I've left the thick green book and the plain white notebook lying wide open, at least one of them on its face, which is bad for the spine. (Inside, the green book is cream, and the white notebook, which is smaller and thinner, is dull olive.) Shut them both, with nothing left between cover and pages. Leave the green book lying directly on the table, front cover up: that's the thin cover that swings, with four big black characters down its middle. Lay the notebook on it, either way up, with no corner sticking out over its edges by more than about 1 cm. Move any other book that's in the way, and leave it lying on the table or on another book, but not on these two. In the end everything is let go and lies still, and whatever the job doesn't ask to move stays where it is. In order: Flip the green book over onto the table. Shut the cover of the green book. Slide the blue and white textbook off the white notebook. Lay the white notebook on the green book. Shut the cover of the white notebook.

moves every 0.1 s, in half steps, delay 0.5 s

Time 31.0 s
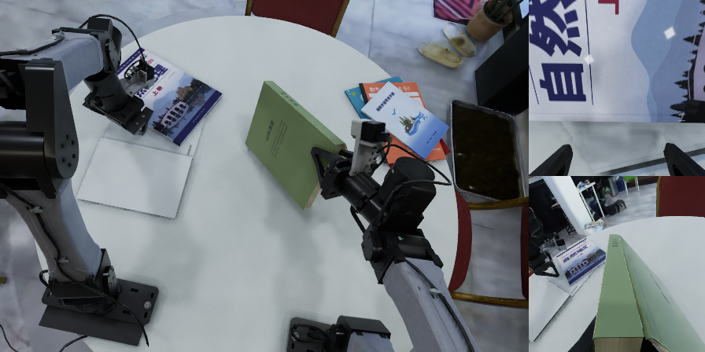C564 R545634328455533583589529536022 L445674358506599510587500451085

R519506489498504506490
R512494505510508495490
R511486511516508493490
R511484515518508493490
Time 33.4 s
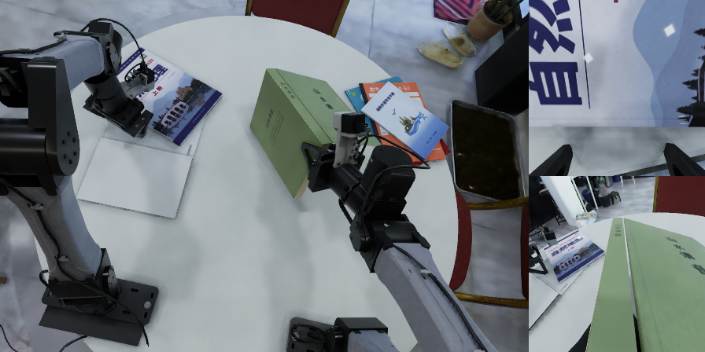C564 R541637331458539582591523535022 L445675358505599510587500450085

R496480504508498501490
R496480504506498502490
R497476508510498503507
R495474510512498503500
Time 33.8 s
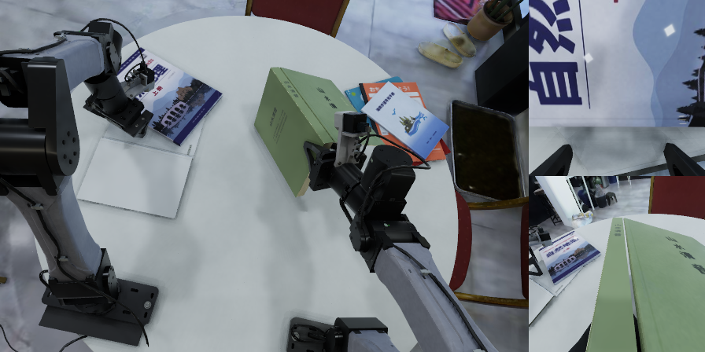C564 R543637332461539583592521533022 L445675358505599510587500450085

R493464520520500507500
R492456529527502508500
R490452535531502512500
R486452535531502514500
R484458527527500514500
R483464519523500512500
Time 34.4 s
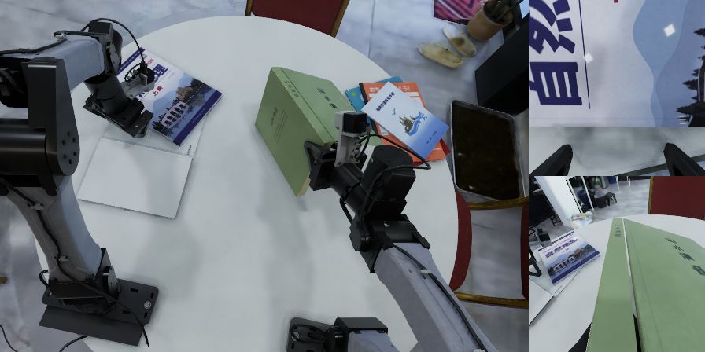C564 R543637332461539584592521533022 L445675358505599510587500450085

R483468509519498511500
R482474503515496509500
R484478499511496509500
R484480499509496509500
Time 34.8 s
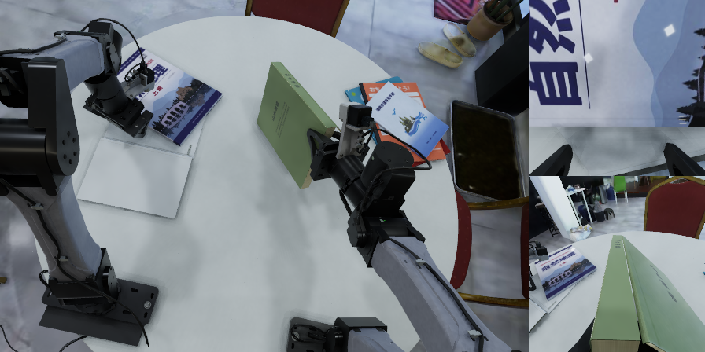C564 R544633338463529588593518533022 L445675358505599510587500450085

R482482499509496509500
R482482497507494508500
R482484497507494508500
R486486499504494506500
